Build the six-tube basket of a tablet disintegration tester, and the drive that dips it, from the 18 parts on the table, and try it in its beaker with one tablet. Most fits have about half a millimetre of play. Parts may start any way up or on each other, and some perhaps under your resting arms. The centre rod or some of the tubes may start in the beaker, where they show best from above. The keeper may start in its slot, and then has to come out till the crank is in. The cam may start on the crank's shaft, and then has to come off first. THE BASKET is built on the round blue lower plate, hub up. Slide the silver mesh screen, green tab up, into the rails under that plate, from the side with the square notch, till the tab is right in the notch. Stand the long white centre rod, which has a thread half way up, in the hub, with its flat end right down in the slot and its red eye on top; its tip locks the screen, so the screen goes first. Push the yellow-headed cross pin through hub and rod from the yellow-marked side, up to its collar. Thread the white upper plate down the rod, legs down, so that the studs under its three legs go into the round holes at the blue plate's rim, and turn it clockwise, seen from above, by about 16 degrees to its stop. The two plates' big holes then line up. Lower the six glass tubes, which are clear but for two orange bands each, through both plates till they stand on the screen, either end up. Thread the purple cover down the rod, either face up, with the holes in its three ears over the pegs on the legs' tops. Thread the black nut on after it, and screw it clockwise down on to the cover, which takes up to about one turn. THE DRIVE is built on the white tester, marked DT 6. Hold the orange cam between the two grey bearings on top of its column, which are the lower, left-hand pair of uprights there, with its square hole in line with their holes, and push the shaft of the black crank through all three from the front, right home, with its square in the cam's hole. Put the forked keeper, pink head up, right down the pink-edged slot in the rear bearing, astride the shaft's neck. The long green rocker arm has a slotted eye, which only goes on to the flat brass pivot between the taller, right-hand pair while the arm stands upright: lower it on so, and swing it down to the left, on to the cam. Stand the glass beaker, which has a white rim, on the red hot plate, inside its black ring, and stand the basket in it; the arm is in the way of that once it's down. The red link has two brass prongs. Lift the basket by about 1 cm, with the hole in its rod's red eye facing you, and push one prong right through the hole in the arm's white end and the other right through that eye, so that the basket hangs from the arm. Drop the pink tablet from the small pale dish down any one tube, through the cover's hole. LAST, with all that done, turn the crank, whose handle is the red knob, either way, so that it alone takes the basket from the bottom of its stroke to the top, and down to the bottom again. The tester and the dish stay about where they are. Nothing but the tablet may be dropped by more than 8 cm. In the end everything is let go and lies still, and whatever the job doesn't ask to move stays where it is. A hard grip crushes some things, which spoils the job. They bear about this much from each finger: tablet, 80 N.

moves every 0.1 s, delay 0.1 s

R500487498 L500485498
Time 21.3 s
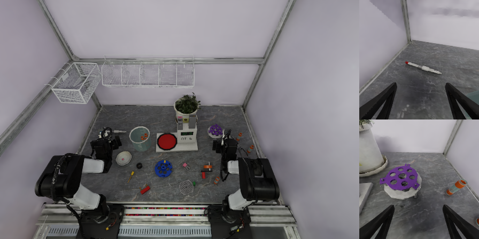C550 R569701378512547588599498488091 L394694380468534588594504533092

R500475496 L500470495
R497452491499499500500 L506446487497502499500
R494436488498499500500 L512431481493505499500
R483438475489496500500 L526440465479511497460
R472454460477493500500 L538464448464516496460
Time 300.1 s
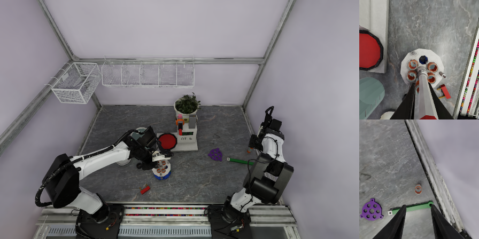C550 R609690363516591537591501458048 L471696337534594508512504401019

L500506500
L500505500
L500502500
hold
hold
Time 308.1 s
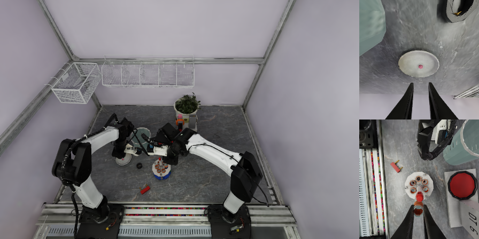C550 R483681336461592504512501599019 L415706355474596502496501400026

R499506502 L501498501
R498500502 L501498500
R499498501 L501498500
L501498500
hold
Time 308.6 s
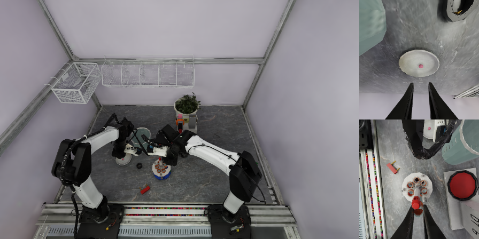C550 R483683337461592505513500599019 L415705356474596502496501400026

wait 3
R500500498
R500501498
R501502497
R501502496
R501502497
R500501498
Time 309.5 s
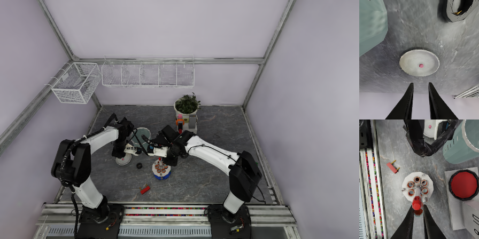C550 R484684336461592504513501599019 L415705356474596503496502400026

hold
hold
R499498499
R499498499
R500498499
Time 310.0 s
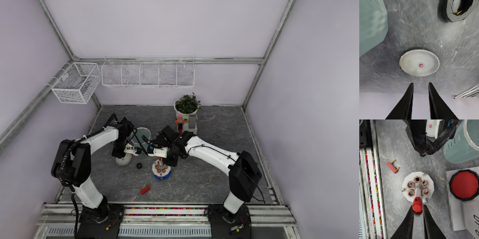C550 R483685336461592504513501599019 L415705356474596503496502400026

R500498499
R500497499
R500496499
R500496499
R500497499
hold
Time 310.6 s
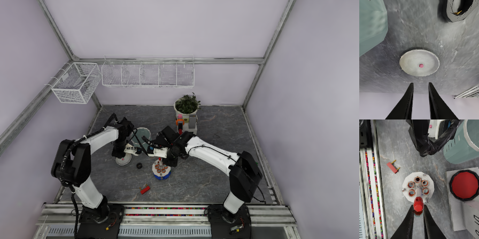C550 R483684336461592505513501599019 L415705356474596503496502400026

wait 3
R500500501
R500501501
hold
hold
R500502501
R500502501
R500503501
R500504501
R500505501
R500507501
